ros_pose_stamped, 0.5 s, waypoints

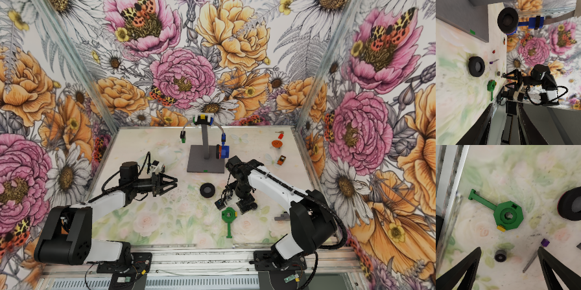R 199 -144 92, -8 14 -99, 88 48 0, 89. L 269 125 150, 20 -96 -21, 1 -21 98, 38. Camera -140 -58 887, 64 -1 -77, -1 -100 0
right_pose: {position: {x: 0.1990, y: -0.1443, z: 0.0916}, orientation: {x: -0.508, y: -0.858, z: -0.041, w: 0.069}}
right_gripper: {position: 0.0894}
left_pose: {position: {x: 0.2691, y: 0.1251, z: 0.1498}, orientation: {x: 0.775, y: 0.068, z: 0.074, w: 0.624}}
left_gripper: {position: 0.0378}

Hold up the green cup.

right_pose: {position: {x: 0.1885, y: -0.1143, z: 0.0749}, orientation: {x: -0.374, y: -0.920, z: -0.052, w: 0.106}}
right_gripper: {position: 0.0903}
left_pose: {position: {x: 0.2689, y: 0.1251, z: 0.1498}, orientation: {x: 0.775, y: 0.068, z: 0.073, w: 0.624}}
left_gripper: {position: 0.0381}
